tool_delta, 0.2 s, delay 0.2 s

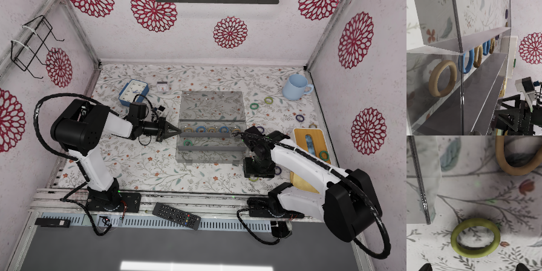R 199 791 285, 1 100 -3, 100 -1 -3, 60. L -108 777 473, 94 32 8, 32 -95 2, 0. Camera 831, 0 86 50, 100 0 0

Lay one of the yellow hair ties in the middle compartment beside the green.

R507497504502504499501 L500491500504501497500
